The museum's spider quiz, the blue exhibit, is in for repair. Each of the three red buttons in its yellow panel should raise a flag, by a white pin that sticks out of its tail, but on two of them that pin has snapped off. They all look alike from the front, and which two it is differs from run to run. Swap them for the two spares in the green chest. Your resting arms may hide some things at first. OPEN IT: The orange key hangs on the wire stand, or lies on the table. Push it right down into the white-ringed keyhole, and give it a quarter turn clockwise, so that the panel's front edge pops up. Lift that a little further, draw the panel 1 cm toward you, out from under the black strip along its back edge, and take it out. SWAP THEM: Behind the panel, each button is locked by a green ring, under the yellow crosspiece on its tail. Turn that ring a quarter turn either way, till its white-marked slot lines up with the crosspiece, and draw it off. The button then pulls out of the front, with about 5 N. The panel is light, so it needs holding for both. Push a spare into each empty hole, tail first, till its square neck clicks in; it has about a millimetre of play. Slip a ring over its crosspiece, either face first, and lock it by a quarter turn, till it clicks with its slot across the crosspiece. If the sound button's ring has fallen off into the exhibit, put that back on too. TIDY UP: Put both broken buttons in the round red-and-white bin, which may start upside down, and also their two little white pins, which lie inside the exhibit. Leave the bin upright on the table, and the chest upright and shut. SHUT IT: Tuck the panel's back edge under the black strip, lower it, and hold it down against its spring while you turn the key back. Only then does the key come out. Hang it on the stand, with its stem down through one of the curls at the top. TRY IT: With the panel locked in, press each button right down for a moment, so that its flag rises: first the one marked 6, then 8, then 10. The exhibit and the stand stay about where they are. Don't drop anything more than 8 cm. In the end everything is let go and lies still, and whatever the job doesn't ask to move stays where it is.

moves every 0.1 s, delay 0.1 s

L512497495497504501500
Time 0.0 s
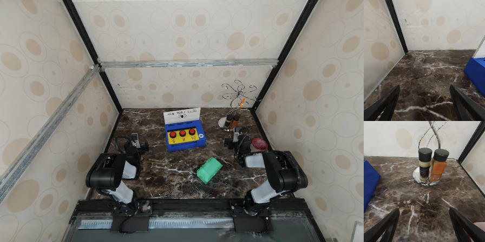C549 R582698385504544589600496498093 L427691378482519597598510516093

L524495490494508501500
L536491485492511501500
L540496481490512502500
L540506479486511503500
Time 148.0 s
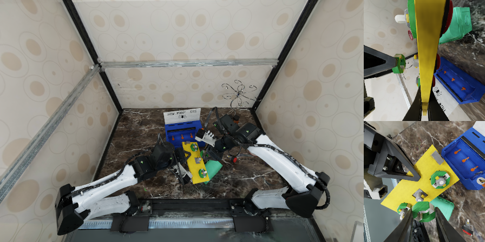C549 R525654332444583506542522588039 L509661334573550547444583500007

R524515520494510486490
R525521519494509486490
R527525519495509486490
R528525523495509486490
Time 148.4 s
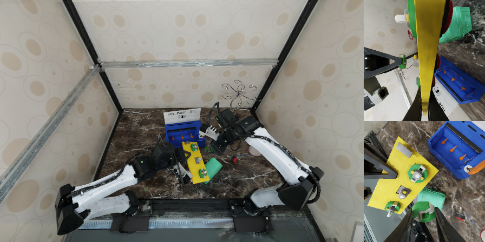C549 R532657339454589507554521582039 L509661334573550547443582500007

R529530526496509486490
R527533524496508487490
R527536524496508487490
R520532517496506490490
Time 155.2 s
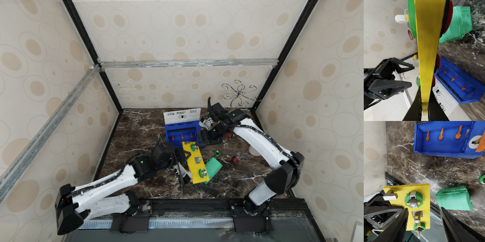C549 R522658347448586500582550526059 L509661334573550547444583500007

R489486497504499507500
R493487497504498506500
R494487496504498506500
R494487496504498506500
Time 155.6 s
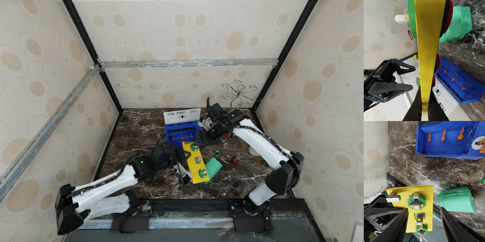C549 R520658347447585500582551526059 L509661334573550547444583500007

R494487496504498506500
R495488496503498505500
R496492497502498504500
R497497499
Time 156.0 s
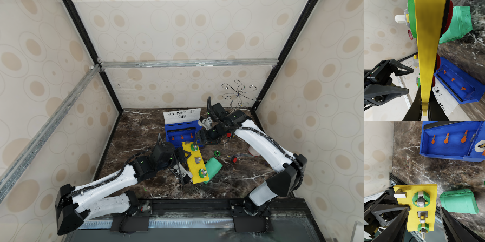C549 R519655346444583502580553528059 L509661334573550547444583500007

hold
hold
hold
hold
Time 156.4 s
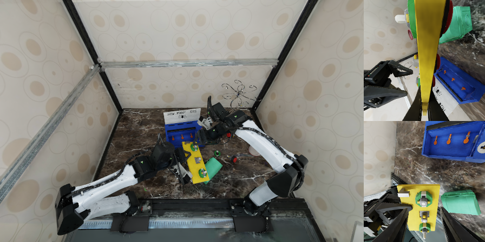C549 R519654346442582502578555529059 L509661334573550547444583500007

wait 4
R498505499
R495508497500499499500
R492511497
R492510498
R494507501
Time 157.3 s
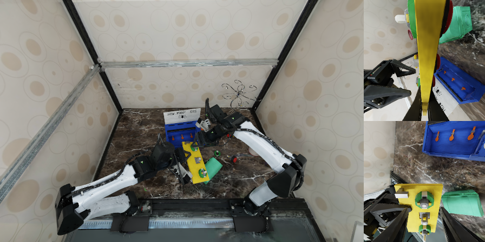C549 R517657344443582500578555531059 L509661334573550547444583500007

R495506503
R496505505
R496506505501502499500
R497507505501503498500
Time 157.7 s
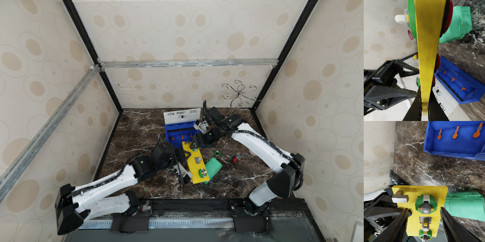C549 R515659343442582499577555531059 L509661334573550547444583500007

R497507505501503498500
R498507505501503498500
R500506505500503498500
R501505506500503498500
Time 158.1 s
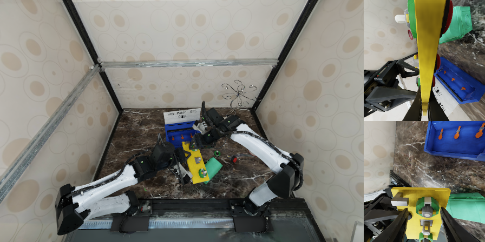C549 R514660343442581500577555532059 L509661334573550547444583500007

R501504505500503498500
R501505505500503498500
R501505505500503498500
R501504504
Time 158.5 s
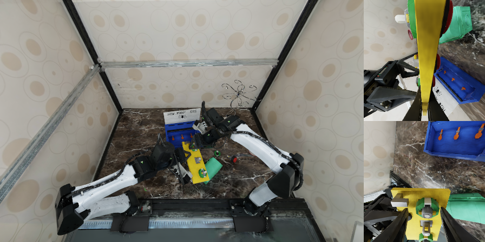C549 R514660343442581500577555532059 L509661334573550547444583500007

R501503503
R501502502
hold
hold
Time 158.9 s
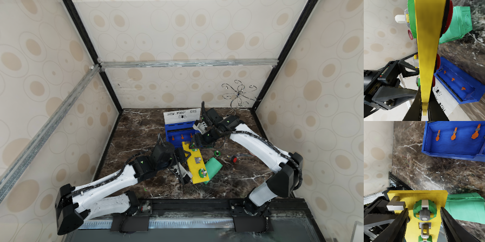C549 R514661344443582501579554530059 L509661334573550547444583500007

hold
R500500500500500500466
R500500500500500500466
R500500500500500500482
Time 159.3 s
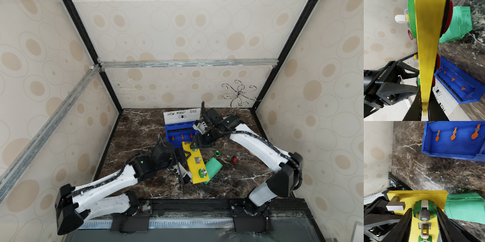C549 R514661344443582501579554530044 L509661334573550547444583500007

R499499499500499501487
R499499499500499501487
R499499499500499501487
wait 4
R499499499507489501490
R499499499515479501490
R499499499525464501490
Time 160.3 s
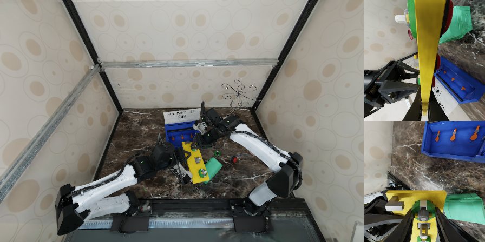C549 R514661344444583502578552535039 L509661334573550547444583500007

R499499500533454501490
R499498499538446501490
R499498499541442501490
R499498499543440500490
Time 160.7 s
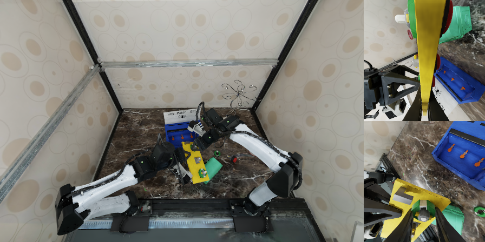C549 R514661344443582502555536575039 L509661334573550547443582500007

R499498499543439501490
R499498499540443501490
R499498498536448500490
R501497499527461500490
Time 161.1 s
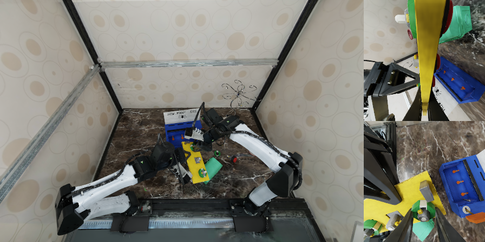C549 R514661344442582502510505599039 L509661334573550547443582500007

R502497500519473501490
R504494500511484501490
R505491499505491501490
R509485498502495501490
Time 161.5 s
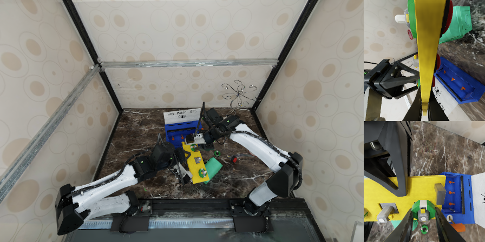C549 R514661344442582501478483596039 L509661334573550547444583500007

R512480498
R514475498
R515474497
R512480496
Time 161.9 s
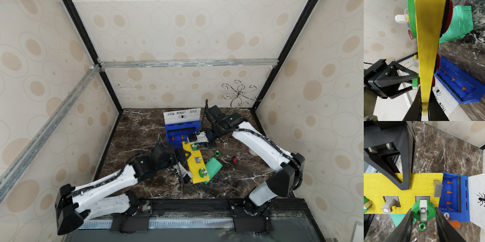C549 R516657345441581501475481595039 L509661334573549547444583500007

R509488495
R506494493
R504494493
R504493495
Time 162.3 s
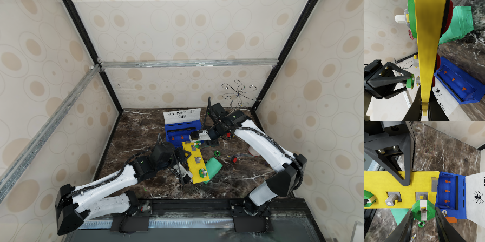C549 R518655345441581501474480595039 L509661334573549547444583500007

R504493495
R503493496
R502495497
R501497498
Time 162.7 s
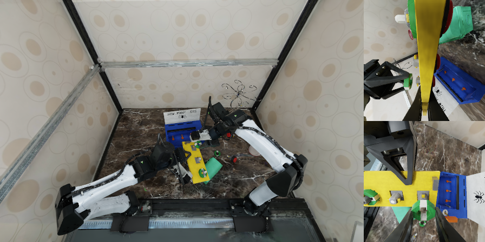C549 R519654344442581500474482595039 L509661334573550547444583500007

R501498499
R500498500
R500498500
R500498500
R500498500
hold
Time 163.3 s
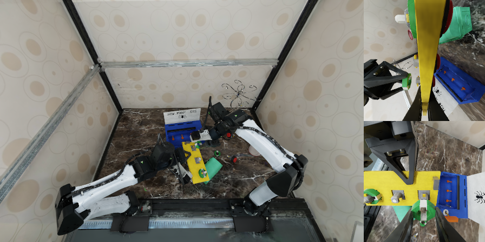C549 R519653344442581499474482595039 L509661334573550547444583500007

hold
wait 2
R510504497499505498490
R520508493498509496490
R532514489495515493490
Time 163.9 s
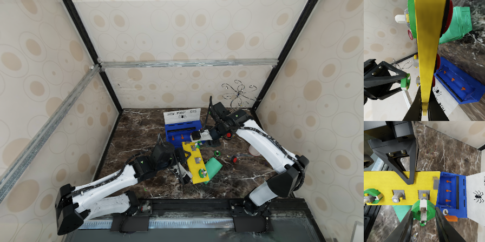C549 R519653343441581500474481595039 L509661334573550547444583500007

R540520489494519491490
R532521494494516491490
R533525498492518489490
R535528501491520488490
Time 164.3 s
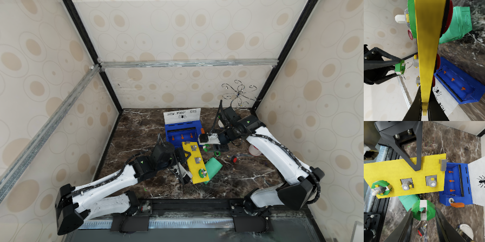C549 R530654339444583506488484598039 L509661334573550547444583500007

R540533505489524487490
R541534507490525486490
R539533513490525487490
R537534516490524486490
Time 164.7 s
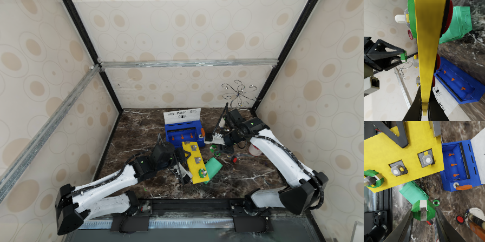C549 R540661341453588510508492599039 L509661334573550547444583500007

R536536521490525487490
R534539524489524486490
R525534518491518489490
R523533520492517489490
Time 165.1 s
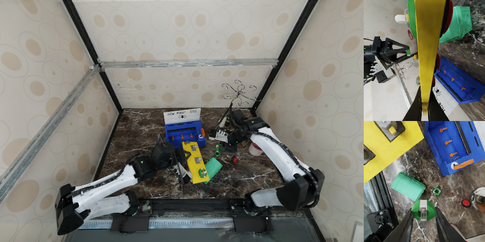C549 R549667348464592513529498596039 L509661334573550547444583500007

R525533522493518489490
R523531520493516490490
R524534523492517490490
R525535524493518490490
